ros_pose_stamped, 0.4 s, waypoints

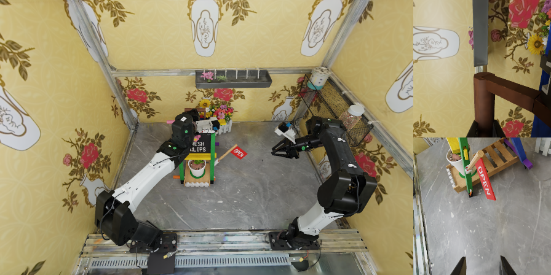R 304 -235 268, 14 78 -61, 88 -39 -29, 31. L 427 117 398, 99 -15 -8, -7 2 -100, 15. Camera -140 64 889, 65 0 -76, -1 -100 -1
right_pose: {position: {x: 0.3044, y: -0.2353, z: 0.2681}, orientation: {x: -0.784, y: -0.436, z: -0.279, w: 0.342}}
right_gripper: {position: 0.0315}
left_pose: {position: {x: 0.4267, y: 0.1165, z: 0.3981}, orientation: {x: -0.476, y: 0.558, z: -0.513, w: 0.447}}
left_gripper: {position: 0.0150}

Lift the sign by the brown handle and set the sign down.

right_gripper: {position: 0.0319}
left_pose: {position: {x: 0.4268, y: 0.1172, z: 0.4060}, orientation: {x: -0.476, y: 0.549, z: -0.523, w: 0.447}}
left_gripper: {position: 0.0000}
